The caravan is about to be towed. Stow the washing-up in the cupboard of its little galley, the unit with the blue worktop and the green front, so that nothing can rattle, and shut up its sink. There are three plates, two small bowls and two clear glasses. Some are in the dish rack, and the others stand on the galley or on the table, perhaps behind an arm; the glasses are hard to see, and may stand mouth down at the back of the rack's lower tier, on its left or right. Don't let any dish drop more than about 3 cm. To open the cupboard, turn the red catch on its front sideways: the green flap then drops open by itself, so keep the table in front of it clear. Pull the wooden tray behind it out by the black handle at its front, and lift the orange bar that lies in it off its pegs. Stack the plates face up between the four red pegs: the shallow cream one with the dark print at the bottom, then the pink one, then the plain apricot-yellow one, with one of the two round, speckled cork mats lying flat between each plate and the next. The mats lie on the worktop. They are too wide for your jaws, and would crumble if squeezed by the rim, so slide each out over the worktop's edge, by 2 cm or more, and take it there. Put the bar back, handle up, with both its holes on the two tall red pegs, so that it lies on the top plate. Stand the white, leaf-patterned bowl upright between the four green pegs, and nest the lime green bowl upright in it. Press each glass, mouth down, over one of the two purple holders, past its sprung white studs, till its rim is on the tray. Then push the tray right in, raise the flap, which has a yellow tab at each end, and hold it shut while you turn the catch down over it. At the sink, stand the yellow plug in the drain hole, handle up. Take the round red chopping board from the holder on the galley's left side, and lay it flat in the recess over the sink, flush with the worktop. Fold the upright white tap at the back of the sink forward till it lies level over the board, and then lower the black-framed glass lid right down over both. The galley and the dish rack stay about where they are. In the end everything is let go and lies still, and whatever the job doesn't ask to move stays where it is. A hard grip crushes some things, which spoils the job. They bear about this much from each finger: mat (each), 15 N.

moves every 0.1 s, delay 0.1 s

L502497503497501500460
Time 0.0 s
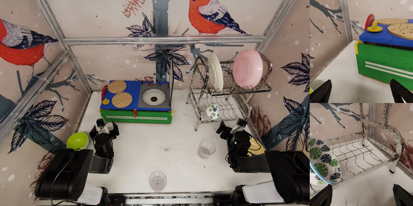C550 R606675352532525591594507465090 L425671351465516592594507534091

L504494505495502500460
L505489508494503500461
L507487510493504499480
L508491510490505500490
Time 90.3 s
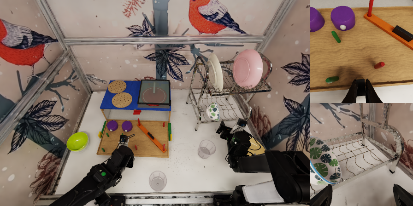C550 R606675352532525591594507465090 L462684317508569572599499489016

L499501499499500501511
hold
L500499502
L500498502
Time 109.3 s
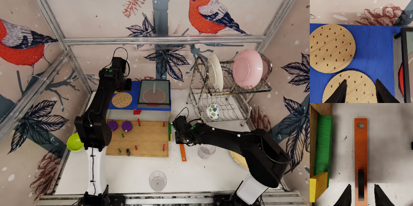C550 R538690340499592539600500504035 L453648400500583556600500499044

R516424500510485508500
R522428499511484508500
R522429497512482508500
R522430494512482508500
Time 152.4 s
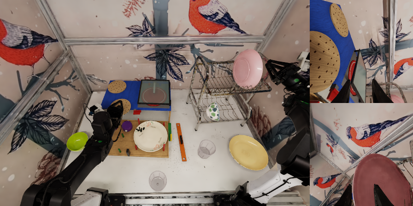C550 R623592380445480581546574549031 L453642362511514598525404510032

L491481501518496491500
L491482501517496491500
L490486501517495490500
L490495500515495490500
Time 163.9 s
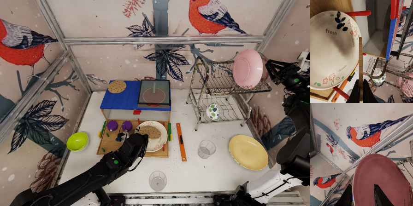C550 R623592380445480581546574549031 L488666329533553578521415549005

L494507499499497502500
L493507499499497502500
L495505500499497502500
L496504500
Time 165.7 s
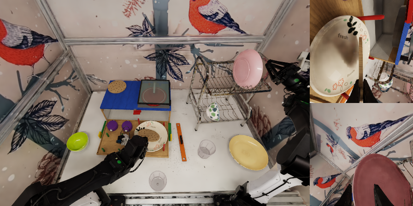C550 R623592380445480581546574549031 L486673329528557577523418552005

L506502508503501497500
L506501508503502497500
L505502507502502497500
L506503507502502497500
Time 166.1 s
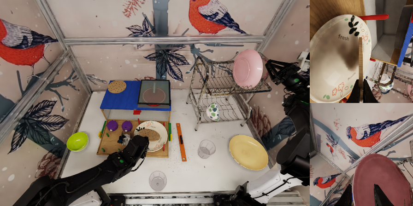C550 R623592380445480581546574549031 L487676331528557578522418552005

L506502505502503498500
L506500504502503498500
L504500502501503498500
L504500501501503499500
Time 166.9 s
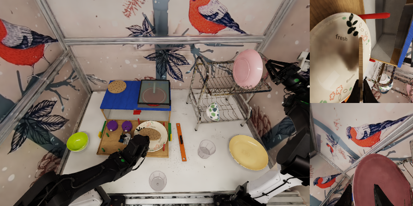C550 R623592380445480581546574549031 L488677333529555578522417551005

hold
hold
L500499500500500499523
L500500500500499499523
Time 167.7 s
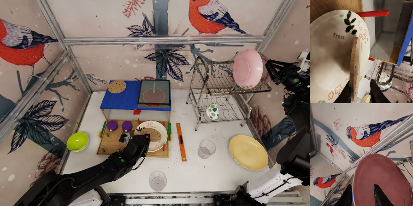C550 R623592380445480581546574549031 L488676333531554578522416550027

L499500502496499502500
L499500504492499503500
L500508502486499506500
L500515498481500507500
L498526491476501509500
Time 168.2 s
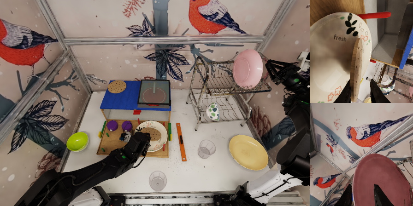C550 R623592380445480581546574549031 L489677334528560575524420555027

L495532487473501510500
L494524483476501509500
L494514480479500507500
L493498478486500504500
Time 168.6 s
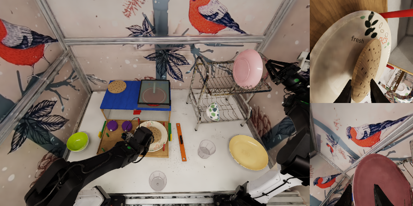C550 R623592380445480581546574549031 L488684332522577560531436570027

L492488478490500502500
L492480477494500501500
L492473479496500500500
L495481484496500501500
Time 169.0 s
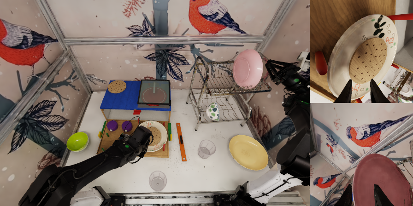C550 R623592380445480581546574549031 L485680327520581555531441575027

L496491488496500502500
L497499491495500502500
L498499492496500502500
L499498494
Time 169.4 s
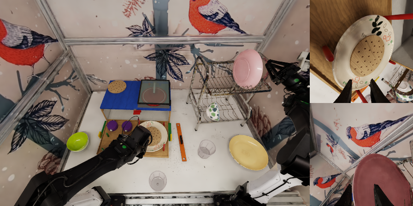C550 R623592380445480581546574549031 L484678325520582554532443576027

L500497495
L500497497
L500498498
L500499498
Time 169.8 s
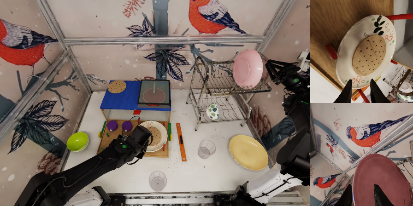C550 R623592380445480581546574549031 L484678324519583552532444577027

hold
L501498500
L501498501
L501498501
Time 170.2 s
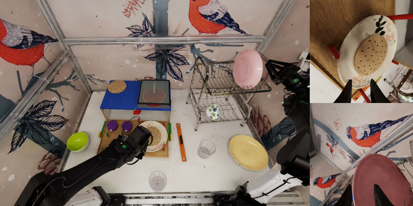C550 R623592380445480581546574549031 L484677324518584552532445577027

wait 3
R496498498499499500500
R491496496499499501500
R487495497498497501500
R483493497497496500500
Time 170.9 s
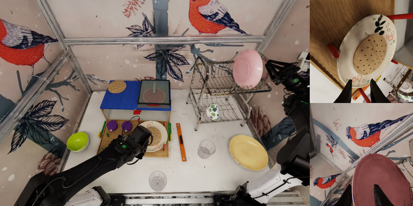C550 R623592380445481581545575549031 L484677324519583552532445577027

R480493500497495498500
R479491500498495496500
R481488500500495495500
R485489498501496495500
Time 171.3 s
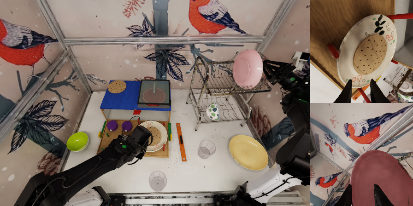C550 R619593382442484580543578546031 L484677324519583552532445577027

R486491498501496496500
R486493499500495496500
R486493501500495495500
R486493502500495495500
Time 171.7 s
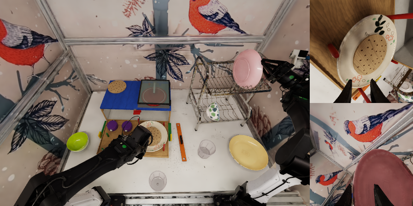C550 R617592382440486579543577547031 L484677324519583552532445577027

R489497501500496496500
R493501501499497498500
R495503501
R496501501
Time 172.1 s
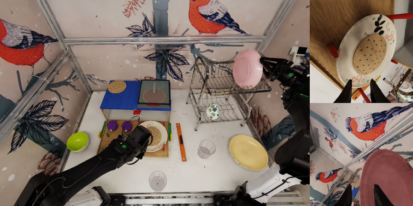C550 R615590382438488577544576548031 L484677324519583552532445577027

R495500501
R495500500
R496499500
R498500500
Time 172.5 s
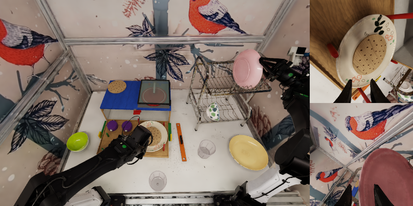C550 R614591382437488577544576548031 L484677324519583552532445577027

R499500501
hold
hold
hold
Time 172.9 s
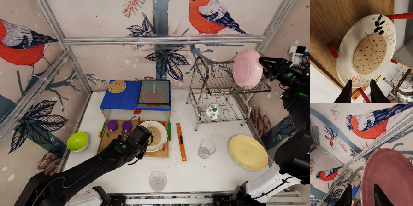C550 R614590382436488576544575549031 L484677324519583552532445577027

R501501501
hold
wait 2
R499500500500500500489
R498501501500499499489
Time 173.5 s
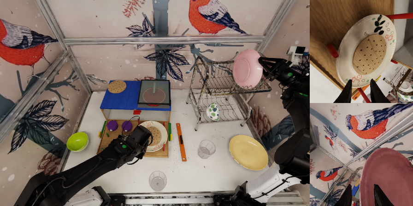C550 R614590383436488576544576548027 L484677324519583552532445577027

R498501501500499499473
R499501501500499499479
R499502500500499500492
R503507502497500503495
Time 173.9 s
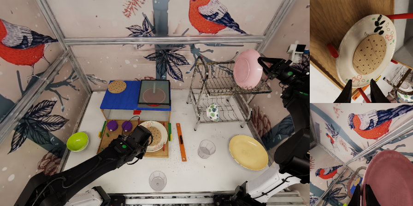C550 R612589382435488575546573551006 L484677324519583552532445577027

R503507502497500503495
R503507502497501503495
R502496504497501503495
R501485506497501502495
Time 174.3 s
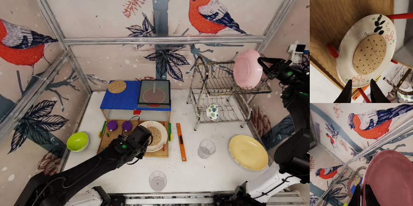C550 R612589382435488575546573551006 L484677324519583552532445577027

R500473506497501502495
R499464503
R497459497
R496456493503501499495
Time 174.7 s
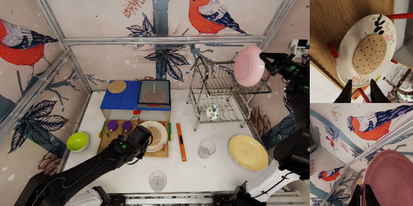C550 R613583385435490575543577548006 L484677324519583552532445577027

R497457492503501499495
R498459492
R498472494
R499483495
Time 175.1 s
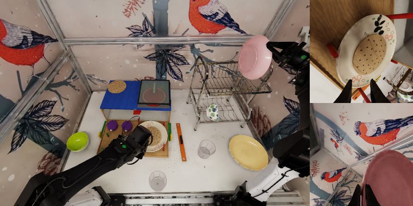C550 R612571383434489575544575550006 L484677324519583552532445577027

R500492496
R500493497
R499490496
R499489495503501499495
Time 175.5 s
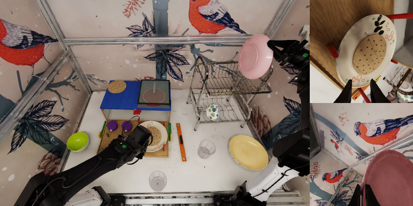C550 R613571383435490575542577548006 L484677324519583552532445577027

R499488495503501498495
R499490495503501498495
R499492496503501499495
R500497498
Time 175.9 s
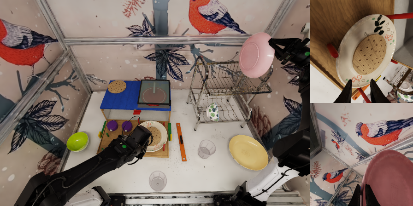C550 R612569383434489575543576549006 L484677324519583552532445577027

R500498499
hold
hold
hold
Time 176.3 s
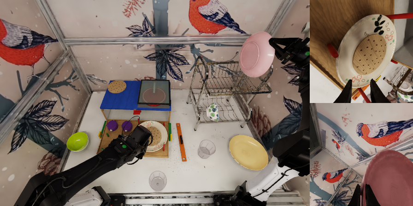C550 R612569383435489575543575550006 L484677324519583552532445577027

R499499498
R498497498
R498496497
R498495496
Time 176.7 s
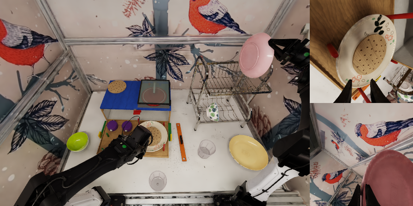C550 R613570383435489575543576549006 L484677324519583552532445577027

R498495496
R498496496
R498497498
hold
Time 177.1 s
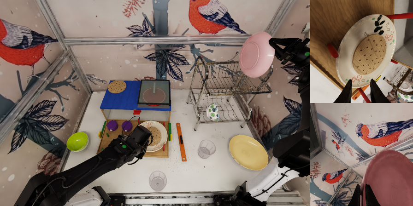C550 R612568382435488575544575550006 L484677324519583552532445577027

hold
R501502501
R501502501
R489495496501502499495 L503488509502503501540
R477488491504503497495 L506476518503506503540
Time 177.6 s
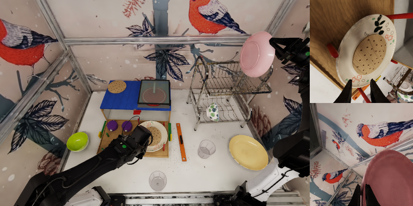C550 R612568382435488575544575549006 L485677324519583552533444576046

R467481486506505496495 L509467525504509505540
R470482486506504496495 L505479518502508506523
R471483486506505496495 L501486514500509509513
R475489490505506496495 L498488514499510511500
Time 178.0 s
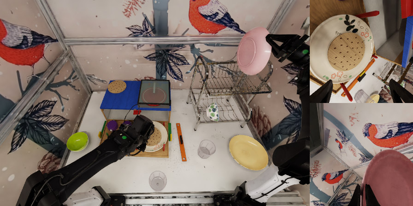C550 R602561377437485576547571553006 L488665333522578558537438569088

R471493492504507496495 L499480521500511511500
R478498496502505497495 L499484517500509509500
R478497493503506496495 L495487517500510510500
R477498491504506495495 L492489518499510512500
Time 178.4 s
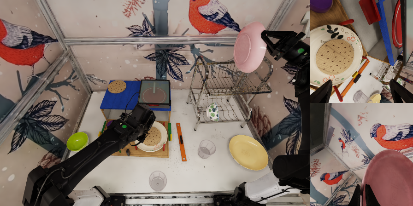C550 R593556372439483577551566555006 L489656340522577559547438563089

R470498488504506494495 L490484525500511514500
R475498490503504495495 L493488519500509511500
R476498488504505494495 L490491519500509512500
R476502488504505493495 L485494520499510514500
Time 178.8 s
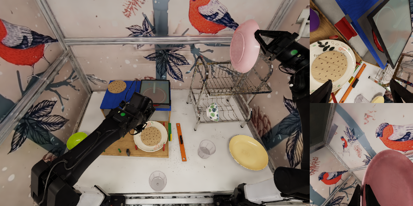C550 R583553366441481578556561557006 L486648348519577561557440557089

R470505487503505493495 L481491529499510516500
R477505491502504494495 L485494522499508513500
R478505489503504493495 L484498521499509513500
R477507488503504491495 L481501522498509514500
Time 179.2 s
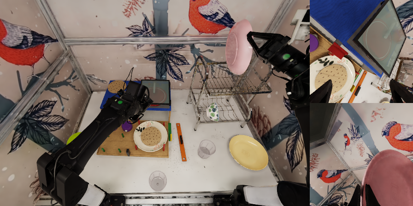C550 R573552360442481579560556558006 L481642358514577563567446551089

R469510486503503490495 L477499531499510515500
R476509490502503492495 L481501525499508512500
R477511489503503491495 L482504524499509512500
R476514490503503489495 L481506525499509513500
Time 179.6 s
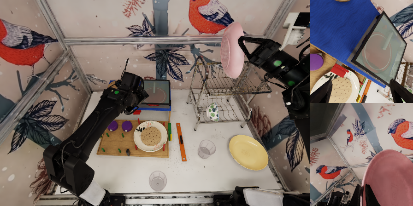C550 R564553353441482579564550559006 L474639367509577564576453546089

R468517487502501488495 L477505533500510513500
R476513491502501489495 L481506526499507511500
R477515492503501489495 L481508526499508511500
R475519492503501487495 L482508528500509511500
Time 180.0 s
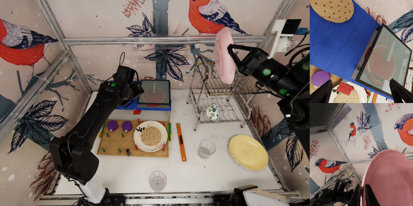C550 R555556346440485579568542560006 L466638377504576565584462539089

R466524489502499486495 L478509535501510512500
R474518493502499488495 L481510528500507509500
R476519494503499487495 L481510530501508509500
R474521495504499486495 L483508533503509509500
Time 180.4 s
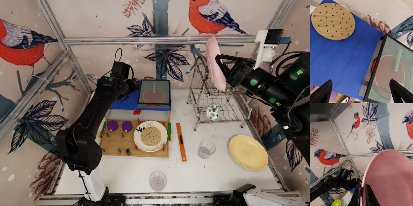C550 R546561342437491577570536562006 L460639385501576565589469534089

R465526491504496485495 L480508539505510510500
R472521494503497487495 L484509533504508508500
R475521496503498487495 L484509534505508508500
R473522496504497487495 L484507537506510508500
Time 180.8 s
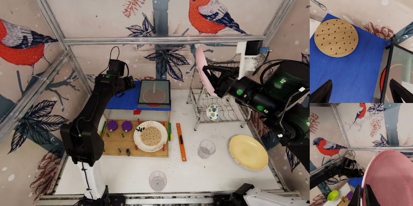C550 R537568338433498575572525565006 L453641395499574567594477526089

R466528493504495485495 L481507544508511509500
R472523496503496488495 L483507536507508508500
R473523496504496488495 L485509534507508508500
R471525497504496487495 L488507533508509508500
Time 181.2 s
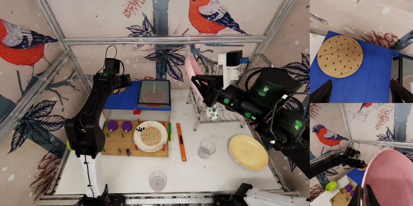C550 R529575334430505572571516568006 L446644404498571571597484518089

R464531495504494485495 L486505539510510508500
R471524498504495488495 L489505532508508506500
R470528500503496488495 L488506529508507505500
R468532500503496487495 L490505528508507505500
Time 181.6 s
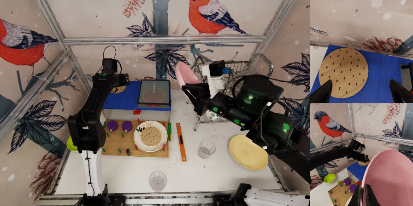C550 R522582331428512569570507571006 L443645412499567575599490510089

R462537496503494486495 L490504531509507506500
R469529499503495489495 L492503527507506505500
R470528499504495489495 L493504523506505504500
R470527498505495489495 L493504521506505504500
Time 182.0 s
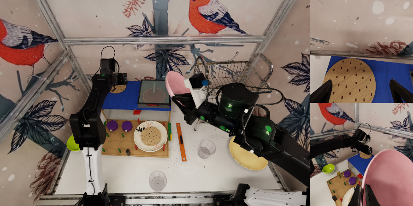C550 R515593329428521566567498574006 L439646418499563578600495505089

R465533494505493488495 L492504523507505504500
R470527497504494491495 L493504520506504503500
R471529498504494491495 L494505518505503502500
R471528497505494491495 L496504515504503502500
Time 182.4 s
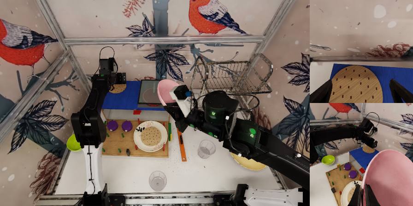C550 R509601326427528563563491577006 L437647422500560580600498501089

R466533493505493489495 L496502516505503502500
R471527495504494491495 L497502514505503501500
R473530496504495491495 L498503511504502500500
R474532496505495491495 L498504510503501500500
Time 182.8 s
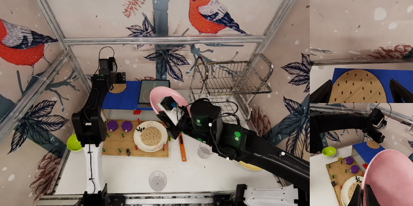C550 R502610324428535560558483580006 L437647424501559581600500499089

R471538493505494490495 L499504509
R474531495504494492495 L499505508
R477532495504494491495 L499505508
R479533494504494491495 L499504507
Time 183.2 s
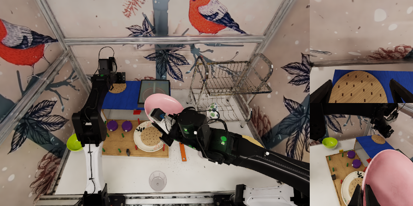C550 R498621321429541557552476582006 L436647425501558582600501499089

R477540491504494490495 L499503505
R479535493503494492495 L500500502
R481537493503494491495 L500496501
R482536494504495491495 L500495500
